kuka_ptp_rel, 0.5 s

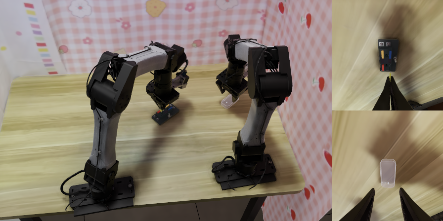R joints -6 91 57 -52 0 51, 280 -260 53, 8 -1 -100, -84 -54 -7, 52. L joints -43 110 83 -64 -1 15, 259 -6 65, 0 3 -100, -84 -54 -2, 3. Camera -480 116 980, 61 -11 -78, -18 -98 0

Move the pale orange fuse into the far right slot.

R: PTP_REL {A1 11.84, A2 2.48, A3 3.37, A4 -2.11, A5 0.56, A6 12.19}
R: GRIP(38.3)
L: PTP_REL {A1 8.05, A2 -5.92, A3 -3.87, A4 -3.63, A5 -0.27, A6 8.58}
L: GRIP(0.0)
